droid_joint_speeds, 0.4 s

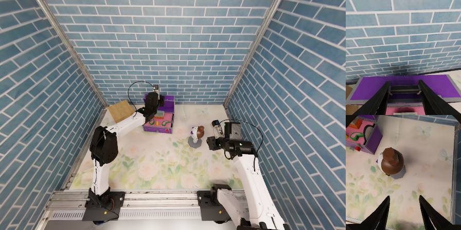R joints -4 57 56 -55 -9 -14, 259 -296 196, 56 12 -82, 21 -98 0, 59. L joints -31 124 104 5 -24 -6, 579 31 256, 97 -11 -22, -11 -99 0, 56. Camera -54 -58 801, 64 -1 -77, -1 -100 1

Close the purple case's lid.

[0.00, 0.00, 0.00, 0.00, 0.00, 0.00, 0.34, -0.12, -0.37, -0.69, 0.30, -0.12, -0.04, 0.44]
